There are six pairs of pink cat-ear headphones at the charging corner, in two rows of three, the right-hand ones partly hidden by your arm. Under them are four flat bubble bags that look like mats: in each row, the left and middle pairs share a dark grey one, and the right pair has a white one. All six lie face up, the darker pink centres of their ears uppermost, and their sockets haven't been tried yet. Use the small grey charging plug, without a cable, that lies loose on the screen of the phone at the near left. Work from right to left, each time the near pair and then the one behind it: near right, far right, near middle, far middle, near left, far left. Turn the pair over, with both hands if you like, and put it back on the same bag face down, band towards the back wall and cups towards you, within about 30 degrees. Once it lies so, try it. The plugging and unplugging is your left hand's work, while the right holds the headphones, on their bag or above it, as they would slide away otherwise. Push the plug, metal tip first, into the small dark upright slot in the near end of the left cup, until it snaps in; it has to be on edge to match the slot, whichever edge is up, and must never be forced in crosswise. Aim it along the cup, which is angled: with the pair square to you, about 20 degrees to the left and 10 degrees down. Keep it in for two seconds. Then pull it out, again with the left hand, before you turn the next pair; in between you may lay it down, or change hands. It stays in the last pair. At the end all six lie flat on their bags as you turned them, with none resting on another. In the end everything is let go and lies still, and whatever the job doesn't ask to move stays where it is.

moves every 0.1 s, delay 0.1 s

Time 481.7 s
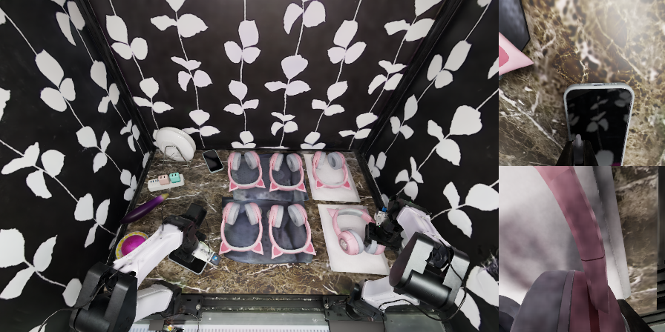C551 R623709325507600498595492469057 L451714319505600504454506411010

R461487491495505503490 L544483492506501484490
R463493491494506503490 L546486494506500483490
R467495493496508502490 L548487495507501482490
R470496494498508502490 L548487497508501482490
R480496494499507502490 L549486499509500481490
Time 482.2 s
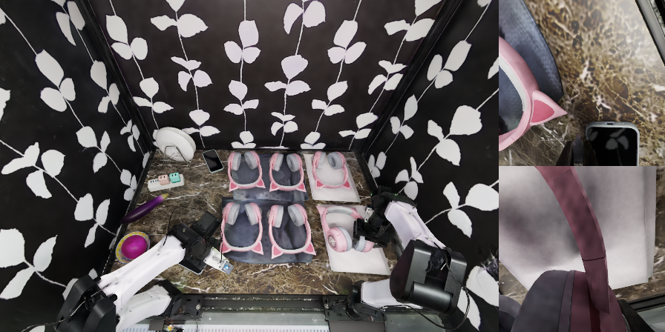C551 R608706325506599491594492467057 L469710314523597511447522418010

R489496494500506502490 L551484500510500480490
R495495495501504501490 L550484501509500480490
R496495496 L552482503510501480490
R496494496 L554480504510501479490
R497494497 L552480505511501480490
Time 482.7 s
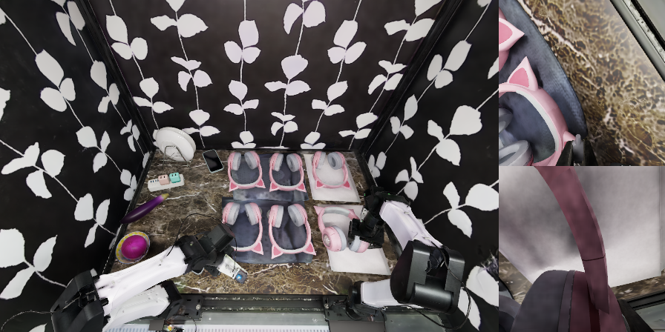C551 R606706324505599489593491464057 L483709311539591517447537424010

R497495497 L552480505511500480490
R498497498 L553480506511500479490
R498499499 L552478506511500479490
L554476507512500478490
L557474506512501477490
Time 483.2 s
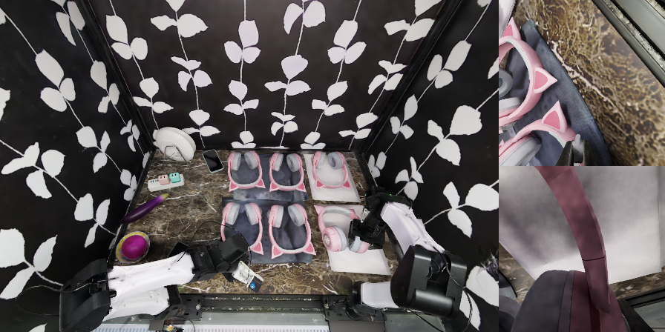C551 R606705323504599490592493463057 L500708309554581522449553432010

L555473506512501477490
L556472505512501477490
L557469505512502476490
L556468504511502476490
L557466504511502475490
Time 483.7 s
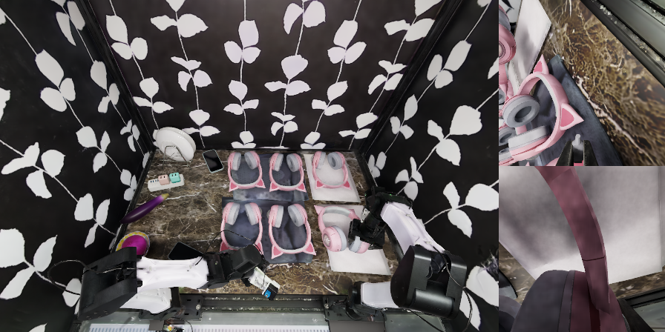C551 R606705323504599490592493463057 L518708307569568525454568443010

L559462503512503473490
L559460503512503473490
L561456503513504472490
L564451503513504471490
L562450502513504471490
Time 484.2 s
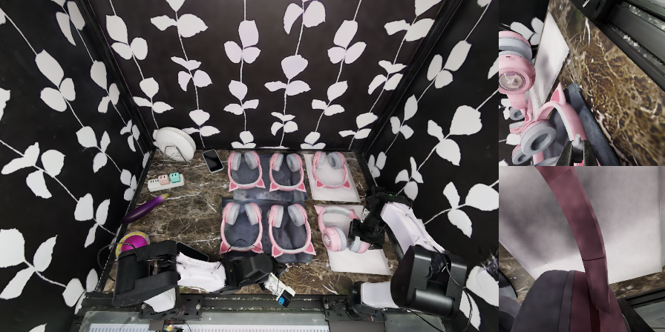C551 R606705323504599490592493463057 L533709305580555525461579452010

L560451501512504472490
L554453501512504473490
L549454501511503475490
L540457501509503478490
L534458500507502480490
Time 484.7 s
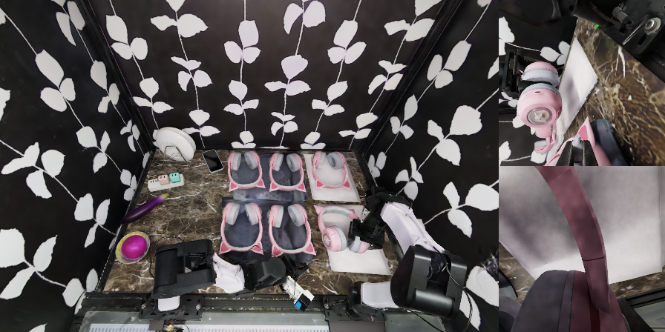C551 R605705323504599490593493463057 L551705304590535524475590465010

L530461500506502481490
L527465500505502483490
L524469499505502485490
L521470499504501486490
L521470499504501486490
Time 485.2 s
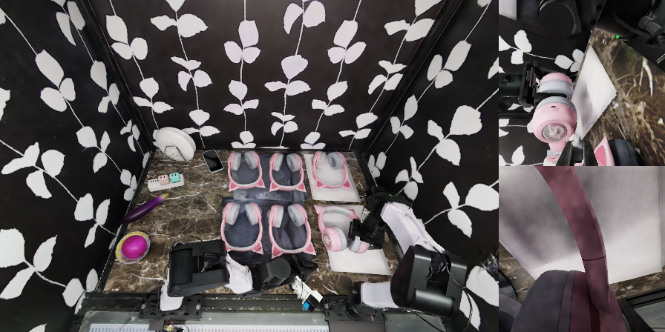C551 R605705323504599490593493463057 L557703305593526524482593469010

L520471498503502487490
L520471499503502487490
L516472499503501488490
L514473499502501489490
L511475498502501490490
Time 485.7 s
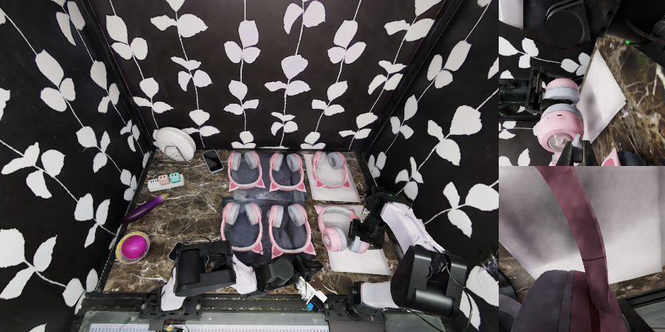C551 R605705323504599490593493463057 L561701304595521524486595472010

L511475499501501490490
L511475499501501490490
L511476499501501491490
L509479499501501492490
L505487499500501495490
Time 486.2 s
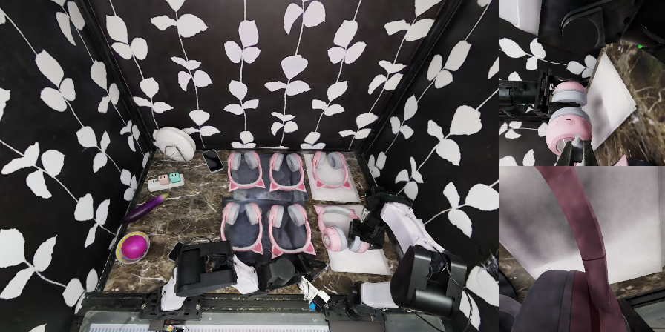C551 R605705323504599490593493463057 L563697304596515524492596474010

L502494499
hold
hold
hold
hold
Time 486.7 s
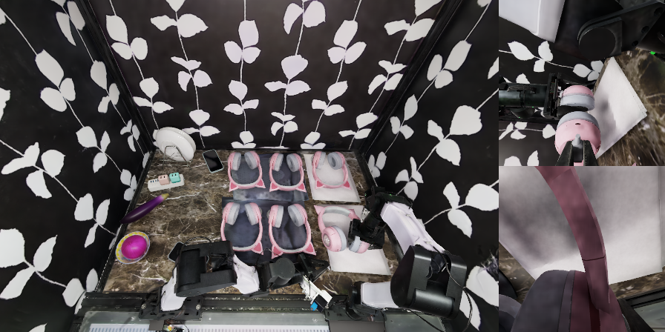C551 R605705323504599491593493463057 L564695304597513523493596474010

L512501502499503498490
L523501504500506497490
L522502505500506497490
L519504506500506498490
L516502507500506498490
L518501507500506497490
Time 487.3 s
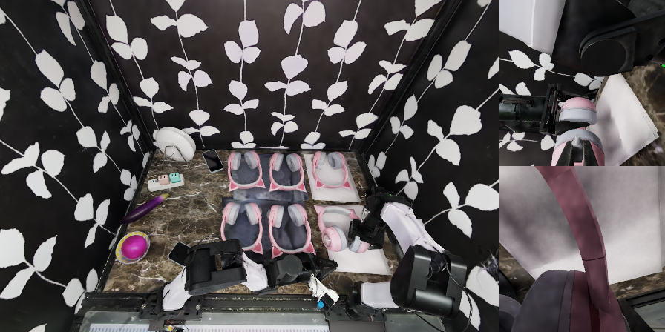C551 R605705323504599491593493463057 L572695304598509516495596474010

L515502506500505498490
L508504504500504499490
L504505506
L502505509
L502505512
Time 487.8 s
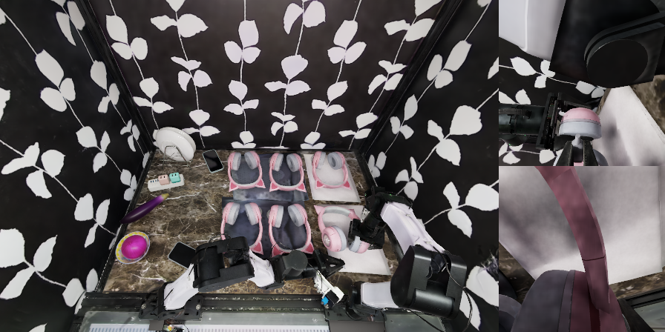C551 R605705323504599491593493463058 L577695305599506510496596474010

L502505513
L502506513
L501506511500500500490
L500506508
L499506506
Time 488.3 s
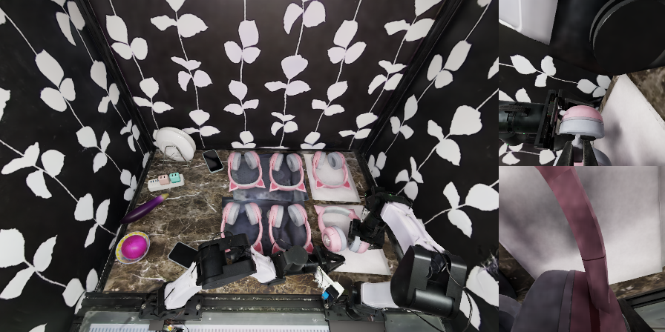C551 R605705323504599491593493463058 L579695309599506510497597474010

L499504504
L499503504
L499503505
L499503505
L499503504
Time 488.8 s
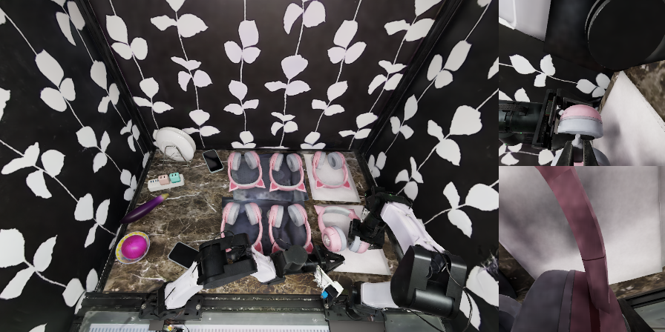C551 R605705323504599491593493463058 L578696309599506509497596474010

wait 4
L500500501500499501490
L500501503500498501490
L499501505500497501490
L499502506500496501490
L499502507500495501490
L498503509500494502490
L498503510500493502490
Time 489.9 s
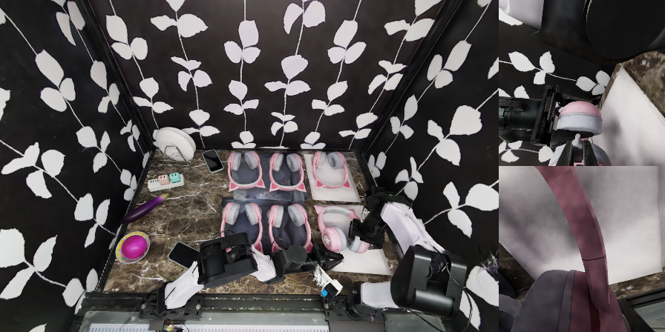C551 R605705323504599491593493463058 L578697311599506511497596474010

L498504510500493502490
L498503508500494502490
L499503506500496502490
L499503505500497502490
L499503504500497502490
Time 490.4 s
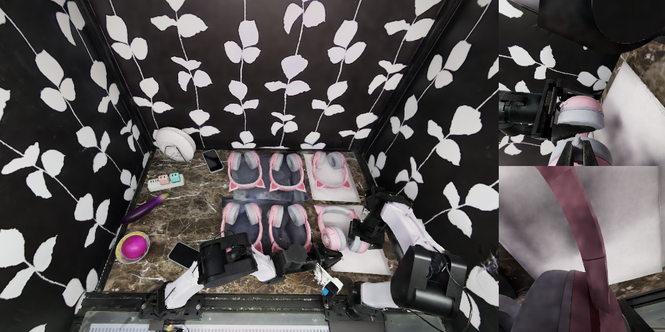C551 R605705323504599491593493463058 L578697312599506515498597474010

L499504504500497502490
L499503503
L500502502
hold
hold
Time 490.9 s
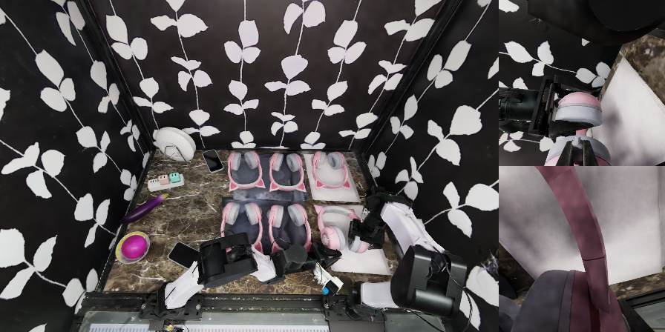C551 R606705323504599491593493463058 L578698313598508517497596474010

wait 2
R499500494497499501490 L494503510
R498500490495498501490 L489505517500499501490
R498500489495498502490 L489506517
R496500484493497502490 L485507520
R495501479490497503490 L483509521
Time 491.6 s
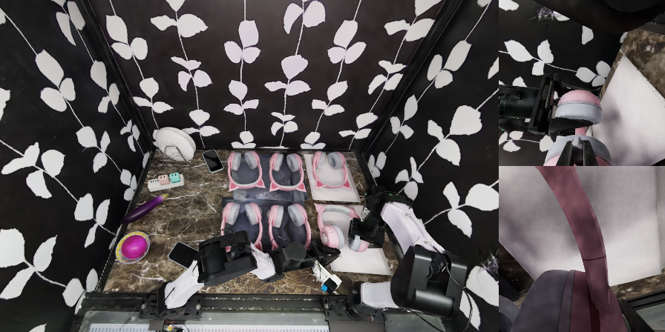C551 R606705324504600492592493463058 L577698315598507516497596474010

R494501475489496503490 L482509523499497501490
R494500473488496503490 L483509524499496501490
R494500474488496503490 L483509522499497501490
R494500474488496503490 L482509520499498501490
R495501474488495503490 L481509521499498501490
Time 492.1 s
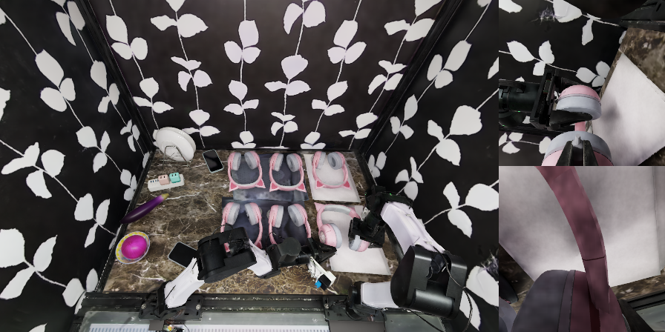C551 R606705324505600493592493463058 L574698317599506513497597474010

R495501475488495503490 L481509521499498501490
R495500475489495503490 L481509521499499501490
R495501475489495503490 L484509520499497502490
R495501475489495503490 L486508519499496502490
R494501475488495503490 L489508518499494502490
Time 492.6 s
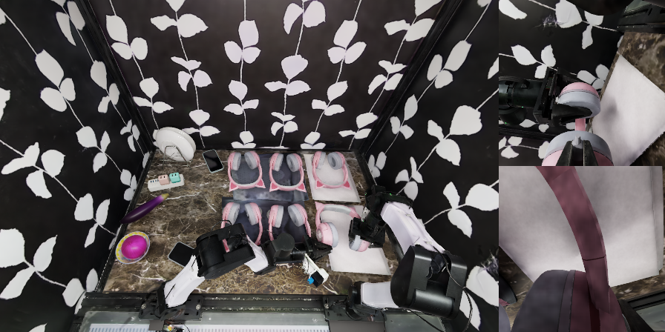C551 R606705324506600493592492463058 L571699319600505507497597474010

R494501475488495503490 L489508518499494502490
R494500475489496503490 L489508518499494502490
R494501476489496503490 L489508518499493502490
R494501477489496504490 L491507518499493503490
R494501477490497504490 L492507519499493503490
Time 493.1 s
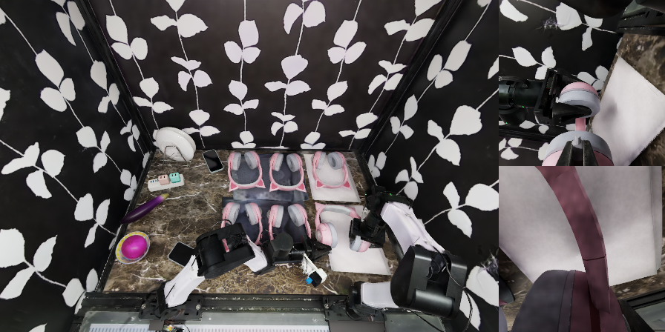C551 R607704324506599492593491464058 L571699318600504506497597474010

R493501477490497504490 L492507519498493503490
R493500478490498504490 L492507519498493503490
R493501478490498504490 L492507519498492503490
R493501478490498504490 L492507520498492503490
R493501478490498504490 L492507520498492503490
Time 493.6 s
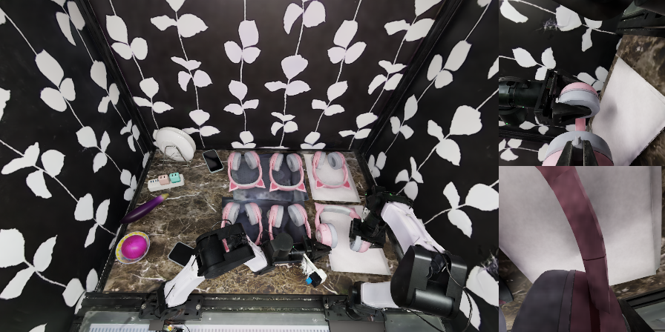C551 R607704324506599492593491465058 L571699318600504505497597474010

R493501478490498504490 L492507520498492503490
R493501478490498504490 L492507520498492503490
R493501478490498504490 L492507520498492503490
R493501478490498504490 L492507520498492503490
R493501478490498504490 L492507520498492503490
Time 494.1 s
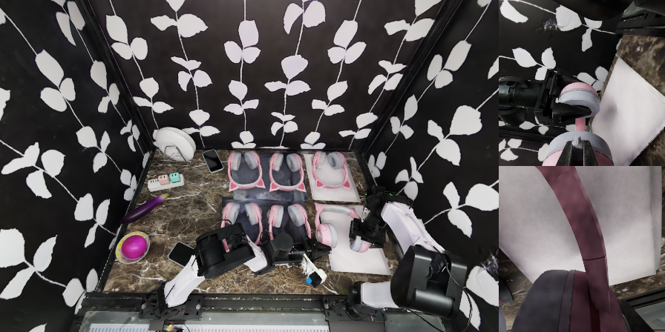C551 R607704324506599491593491465058 L571699318600504505497597474010

R493501478490498504490 L492507520499492503490
R493501478490498504490 L492507520499492503490
R493501478490498504490 L492507520498492503490
R493501478490498504490 L492507520498492503490
R493501478490498504490 L492507520498492503490
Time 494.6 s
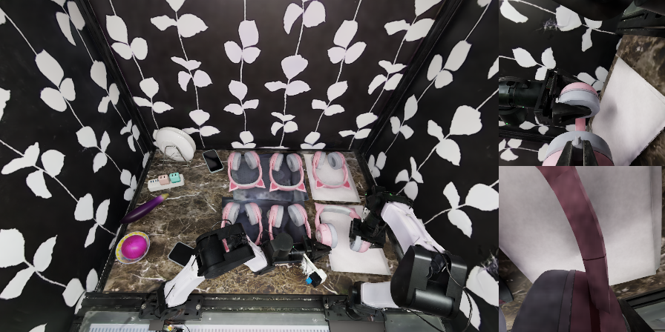C551 R607704324506599491593491465058 L571699318600504505497597474010

R493501478490498504490 L492507520499492503490
R493501478490498504490 L492507520498492503490
R493501478490498504490 L492507520498492503490
R493501478490498504490 L492507520499492503490
R493501478490498504490 L492507520498492503490
